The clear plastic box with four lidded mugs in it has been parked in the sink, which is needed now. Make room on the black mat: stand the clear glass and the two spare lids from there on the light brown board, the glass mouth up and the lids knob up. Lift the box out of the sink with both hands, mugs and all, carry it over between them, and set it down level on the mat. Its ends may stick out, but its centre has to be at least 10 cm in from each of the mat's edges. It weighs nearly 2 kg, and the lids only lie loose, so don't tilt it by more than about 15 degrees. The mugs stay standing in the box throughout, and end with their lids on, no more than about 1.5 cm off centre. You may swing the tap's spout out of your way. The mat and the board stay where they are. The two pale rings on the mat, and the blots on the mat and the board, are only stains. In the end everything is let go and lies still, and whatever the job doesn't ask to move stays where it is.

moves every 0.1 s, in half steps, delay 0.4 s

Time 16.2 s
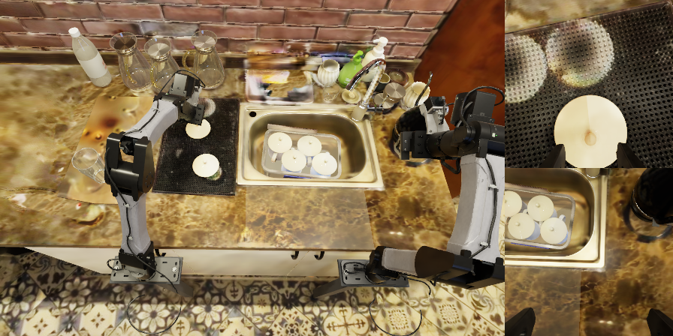C563 R607666352501588548600499500092 L450722416511586550597500477042

L503514512
L503500512506500498487
L503496510504500499487
L501496504502500499493
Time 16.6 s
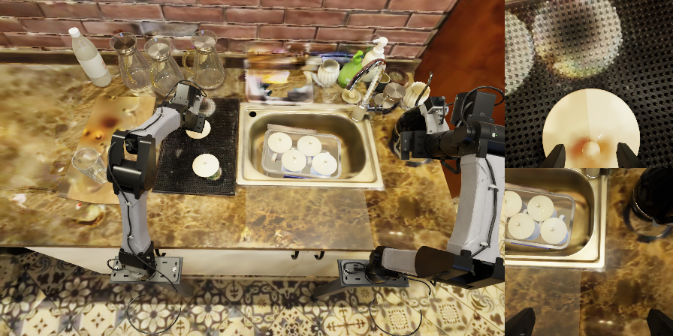C563 R607666352501588548600499500092 L450733415511587548597500478042

hold
hold
hold
L501498502500500500470
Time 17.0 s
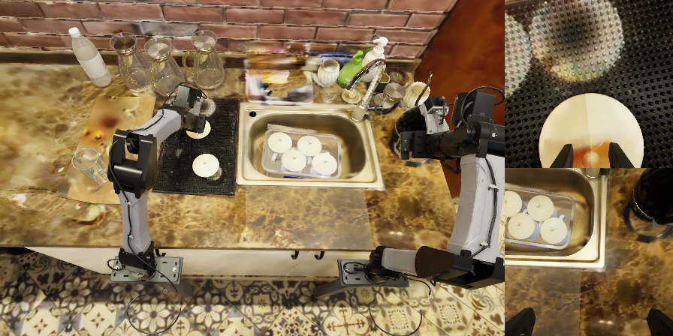C563 R607666352501588548600499500092 L450733416511586550597500478030

L501498502500500500470
L501502496498500501488
L501504496498500501489
L501504496498500501489
L501482496
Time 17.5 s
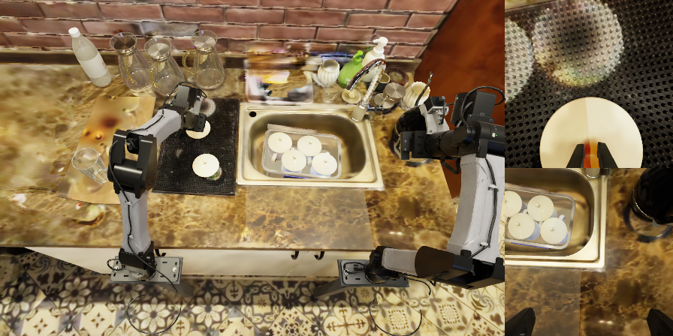C563 R607666352501588548600499500092 L450732417512585551598500478012

L501460496
L499446496
L501432498
L503434503
L503438510508500498490
L503444510510500497490
L504444514510500497490
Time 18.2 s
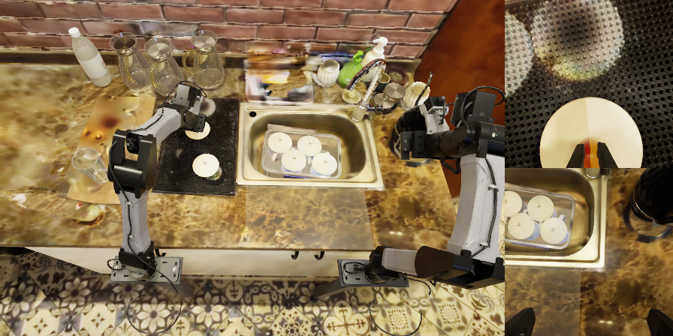C563 R607666352501588548600499500092 L450732416511587548598500478012

L504442515512500497490
L505442517514500496490
L504450515514500496490
L503458510510500497490
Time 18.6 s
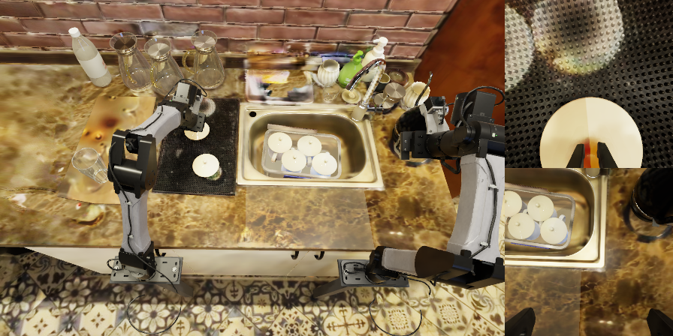C563 R607666352501588548600499500092 L450731414510589545598500478012

L503464510510500497490
L502474508506500498490
L501488504
hold
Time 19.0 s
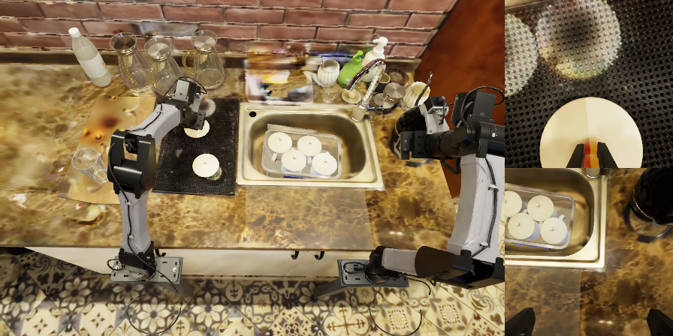C563 R607666352501588548600499500092 L450728415510588547598500478012

L499506498
L501508496
L499508496
L499508498
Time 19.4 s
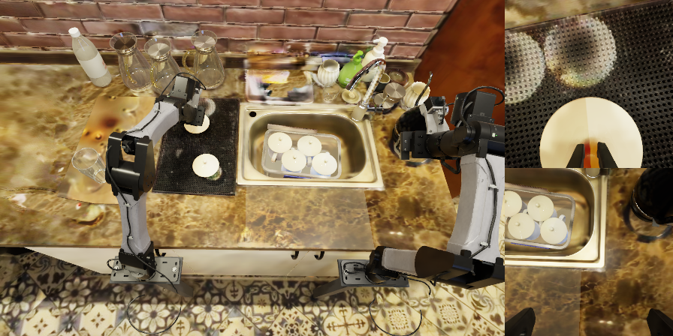C563 R607666352501588548600499500092 L450723417511586550598500478012

L499508498
L499506498
L501506498
L499506498
L500506500
L480504501500496500490
L456504505500492500490
L422504510500486500490
L390504514500480500490
L356504519500474500490
L342504521500472500490
L333502525500470500490
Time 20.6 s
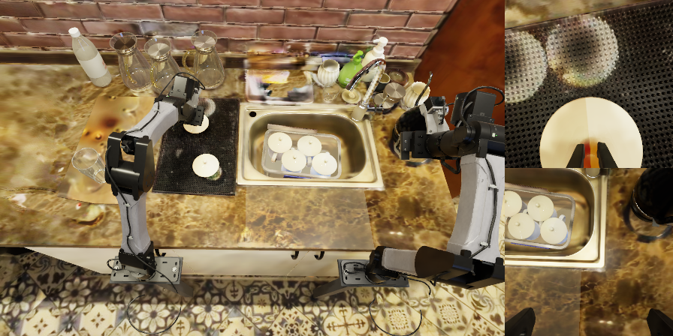C563 R607666352501588548600499500092 L447723417510586550598500480012

L330502528500470500490
L334512531498472501490
L341532525494474500490
L365546515489478499490
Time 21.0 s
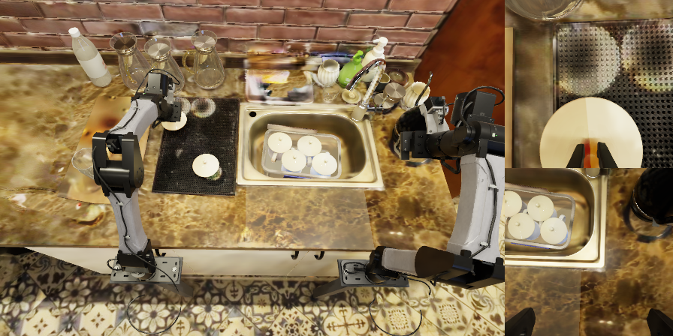C563 R607666352501588548600499500092 L425722420501586552600500497012

L383548510487480497490
L417558505489486497490
L437568506491490498490
L468590498489496499490
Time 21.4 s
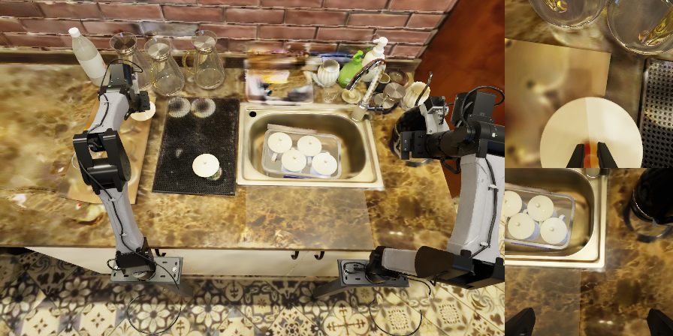C563 R607666352501588548600499500092 L396718426491583555599500517012

L488600501491500498490
L497590503
L499580502
L499566504
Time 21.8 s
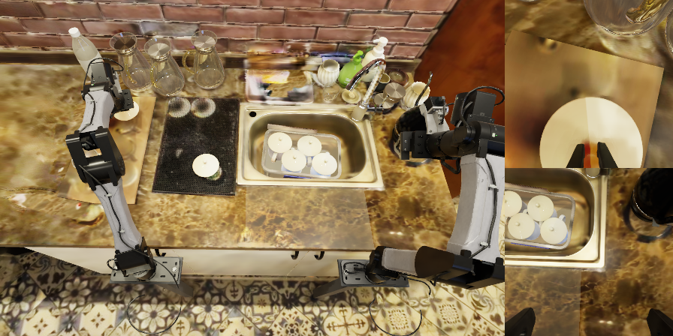C563 R607666352501588548600499500092 L382721427486584552597500526012

L499556504
L499552504
L500552500
L499554498496500499540
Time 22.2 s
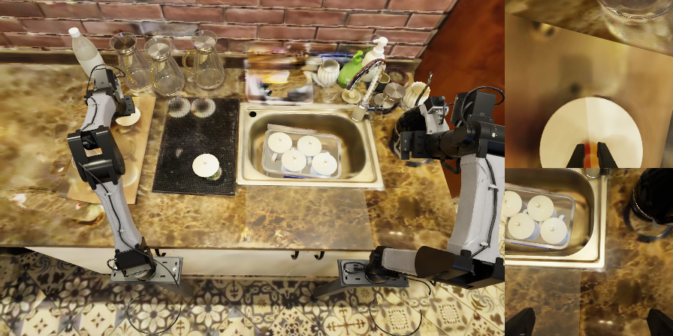C563 R607666352501588548600499500092 L381728427486585550596500526012

L499554498496500499540
L499550496493500498532
L499536496493500498500
L501518496
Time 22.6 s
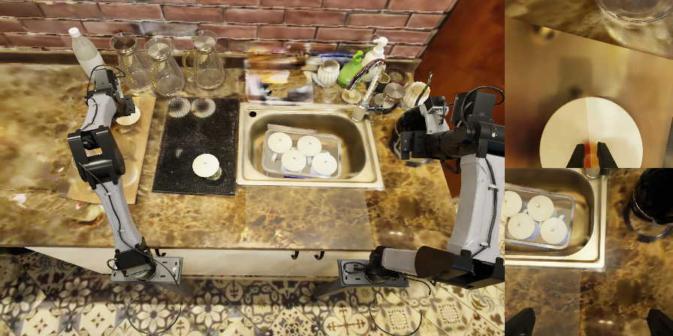C563 R607666352501588548600499500092 L381728428486584552596500526017

hold
L500494500
L500494500
L502494499
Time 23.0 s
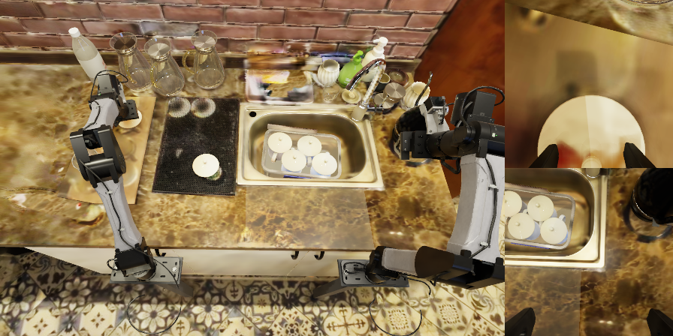C563 R607666352501588548600499500092 L381735427487586550596500526054

L502494499
L500496500
L500496500
L500494500
L500496500
L500496500
L500496500
L500496500
L500496500
L500496500
L501496502
L501496502
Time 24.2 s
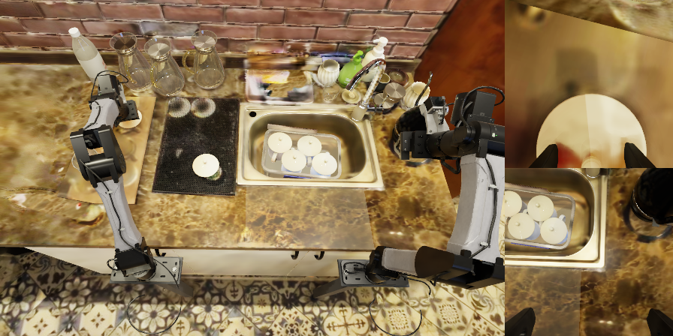C563 R607666352501588548600499500092 L381735427487586549596500526054

L500474500
L499454498
L510424491
L522402482
L549410460500510500500
L574414450501520502500
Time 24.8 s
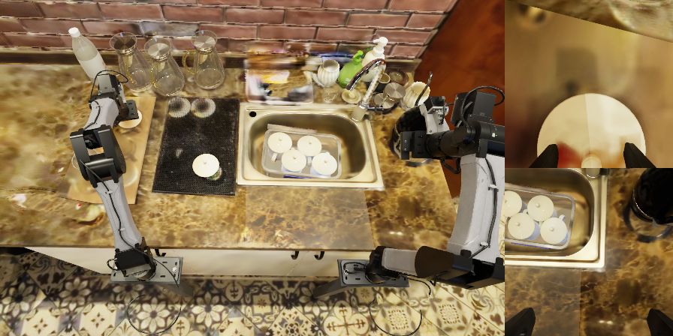C563 R607666352501588548600499500092 L381734427487586549596500526054

L610436432501528502500
L633466417496536501500
L649486407496540501495
L655486412500542500495
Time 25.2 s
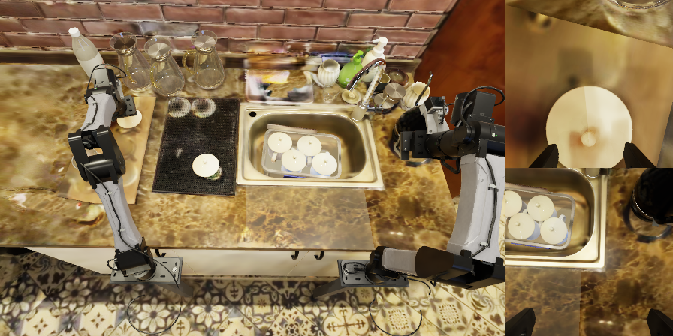C563 R607666352501588548600499500092 L385724424488587548597500525054

L655478414504542499495
L656470417506542498500
L656474416506542498500
L655480412504542499500
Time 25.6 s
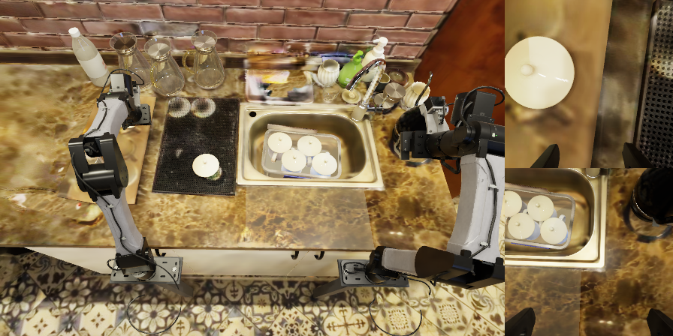C563 R607666352501588548600499500092 L404722410495590543600501509051

L644488412501540498500
L634490413501536498500
L610492423499528498495
L593494430499522498495
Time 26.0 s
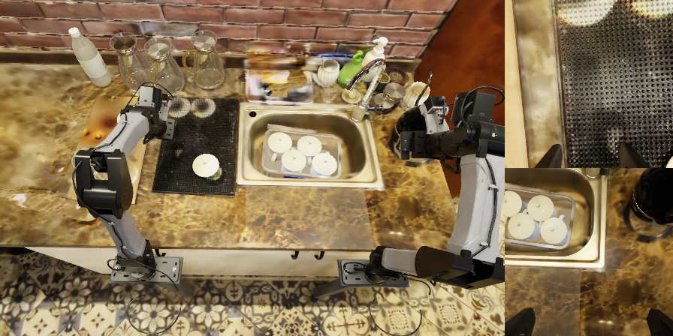C563 R607666352501588548600499500092 L430720395504591542599501487047

L564496446499514498500
L543500451498508499500
L518500466
L504500474
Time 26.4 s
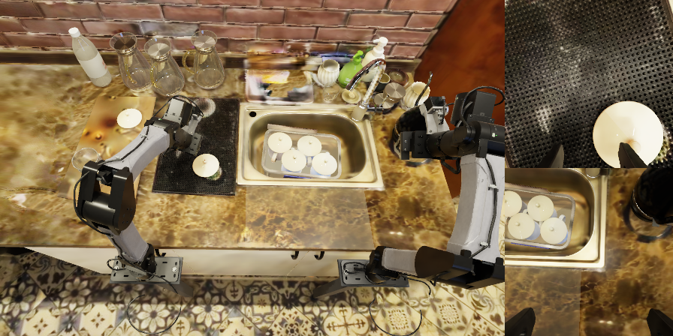C563 R607666352501588548600499500092 L453719383514591539594501465044

L496500478
L492500479
L492500479
L492500479
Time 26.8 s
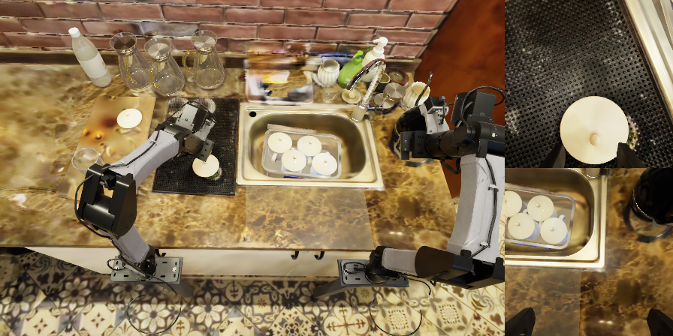C563 R607666352501588548600499500092 L461718379517591538591500459043

L496498485
L498498492
hold
L498504499
